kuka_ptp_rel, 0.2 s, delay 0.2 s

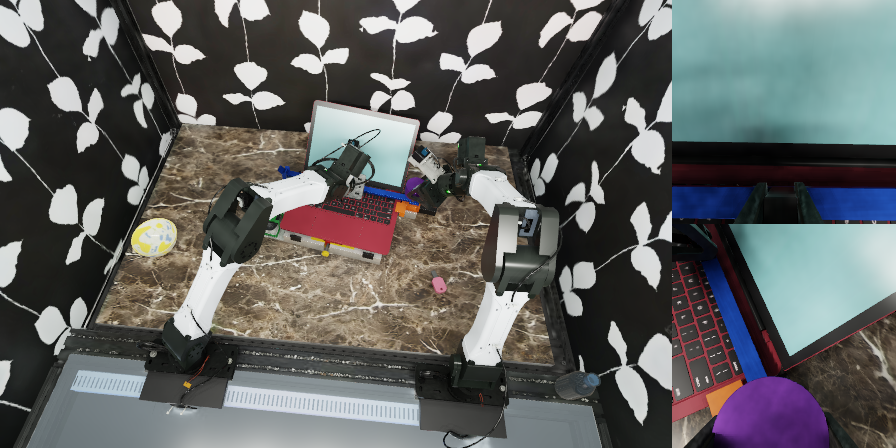R joints 2 112 82 -29 -33 -45, 469 -202 112, 41 55 -73, 81 -59 2, 56. L joints -38 133 104 -20 -19 -21, 503 -17 77, 68 -13 -72, -17 -99 1, 16. Camera -175 -28 909, 54 4 -84, 9 -100 2

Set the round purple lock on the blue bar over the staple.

R: PTP_REL {A1 -0.05, A2 -0.08, A3 -0.20, A4 0.12, A5 -0.03, A6 -0.05}
R: GRIP(15.0)
L: GRIP(0.0)
